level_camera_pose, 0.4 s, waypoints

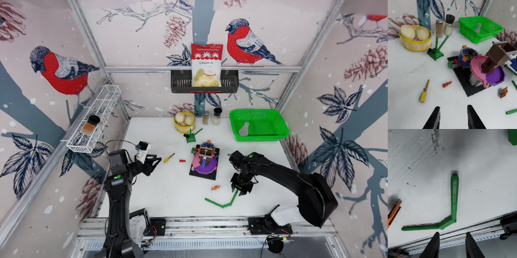R 228 831 274, -16 95 -25, 84 -1 -55, 31. L -178 679 384, 63 41 66, 77 -23 -59, 31. Camera 901, 0 76 65, 100 -1 0
R557708319484595475584499445031 L455670346563541566577477441031

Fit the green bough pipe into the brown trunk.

R558709319486596478583499444032 L451671345556541572581491442030
